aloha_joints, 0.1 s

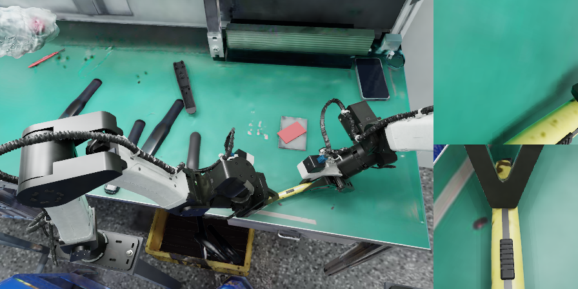R joints 29 113 57 -30 -50 -86, 221 -96 26, -33 70 -64, 90 44 2, 15. L joints -64 108 38 31 1 -89, 184 -24 25, 32 -71 -63, 26 -57 78, 0. Camera -83 -2 717, 48 17 -86, 19 -98 -9
[-1.120, 1.877, 0.665, 0.533, 0.021, -1.559, 0.00, 0.505, 1.968, 0.995, -0.523, -0.872, -1.497, 0.16]

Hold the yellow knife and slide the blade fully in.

[-1.117, 1.868, 0.670, 0.575, 0.021, -1.557, 0.00, 0.494, 1.970, 0.987, -0.544, -0.769, -1.493, 0.12]
